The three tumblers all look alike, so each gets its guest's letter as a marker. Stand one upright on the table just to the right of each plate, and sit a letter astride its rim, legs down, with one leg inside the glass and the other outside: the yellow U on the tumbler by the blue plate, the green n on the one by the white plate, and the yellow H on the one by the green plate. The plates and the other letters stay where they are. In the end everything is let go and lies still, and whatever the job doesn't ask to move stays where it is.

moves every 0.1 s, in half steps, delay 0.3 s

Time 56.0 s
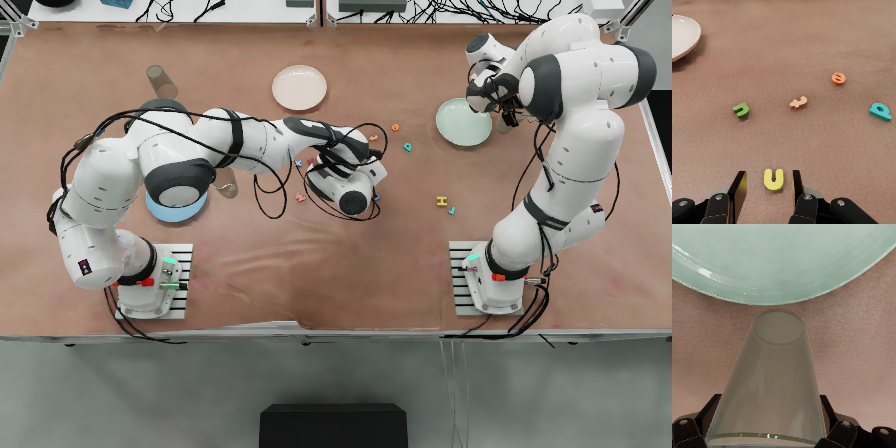C570 R655780451563576487517503599079e612645375 L519783407510570570599501485042e420662347

R502500506
hold
R500496496
R500496494
R500496494
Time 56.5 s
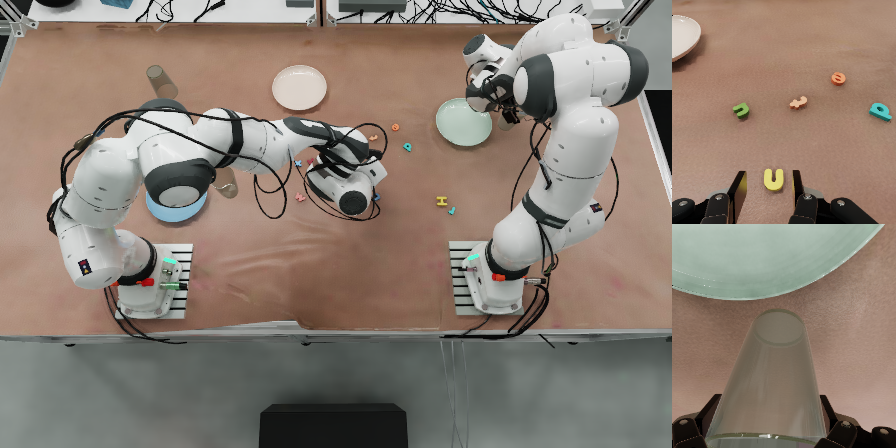C570 R657781455567574489516500599079e611647378 L519783407510570570599501485042e420662347

R500496494
R500496494
R500496494
R498498496
R498498496
R498498496
R498498496 L502514510
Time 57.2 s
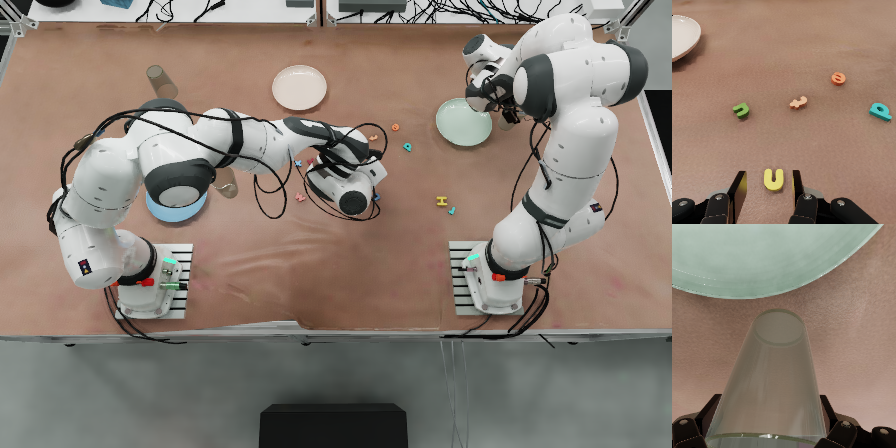C570 R657780455567574489516500599079e611647378 L519783407510570570599501485042e421663347

R498498496 L503530520
R498498496 L505542526
R498498496 L509554530
R498498496 L515558529
R498498496 L523554527
R498498496 L527544523498498494500
R498498496 L527538519498498494500
L527534517498498492500
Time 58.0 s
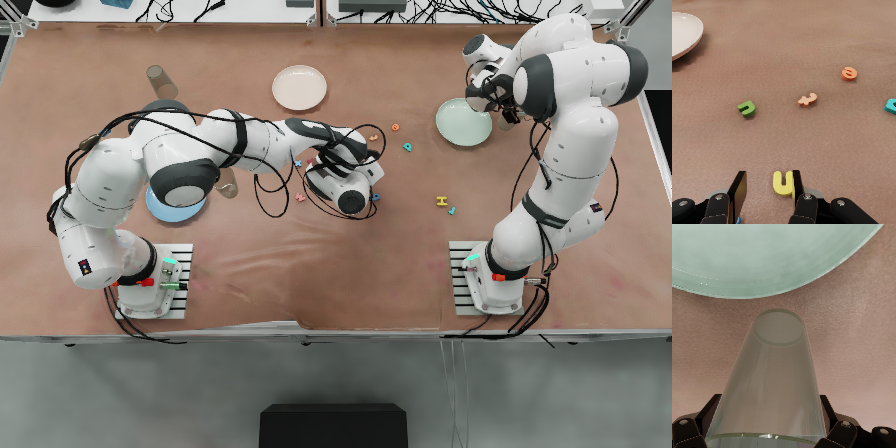C570 R657780455567574489516501599079e611647378 L516788410508570571599503485042e422665348

L525532515498500492500
L523532515498500492500
L523534515498500494500
L522530513498498494500
L524528513500498494500
